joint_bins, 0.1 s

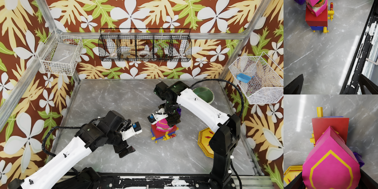R joints 38 111 108 -87 1 -75, 284 -78 171, 0 -1 -100, 92 38 -1, 77. L joints -39 57 56 -60 16 24, 154 118 195, 19 -52 -84, -93 -37 2, 92. Camera -117 59 888, 63 0 -78, 0 -100 0

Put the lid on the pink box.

128 127 122 133 128 128 199 128 128 128 128 128 128 255
